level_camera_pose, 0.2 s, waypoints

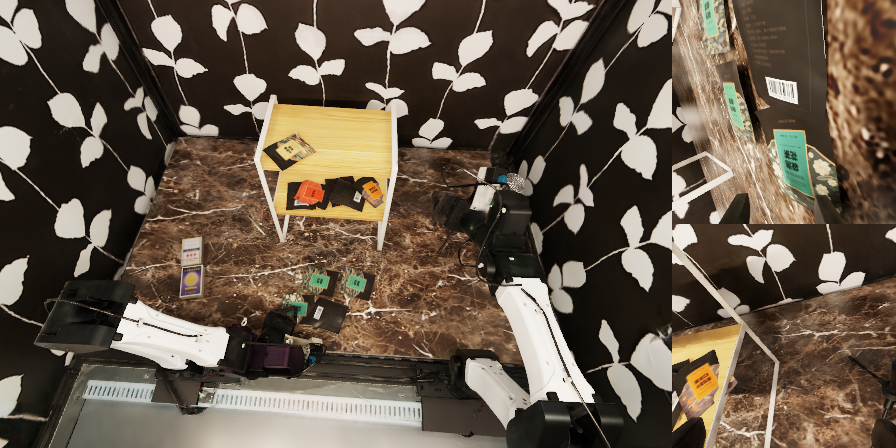R 274 632 450, -17 42 89, 93 37 1, 94. L -102 844 240, 31 65 69, -27 76 -59, 34. Camera 890, 1 85 52, 100 -1 0
R569658362483542589593537501094 L474711310531565569473576441034

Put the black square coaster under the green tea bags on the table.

L474711310530564570473576441035
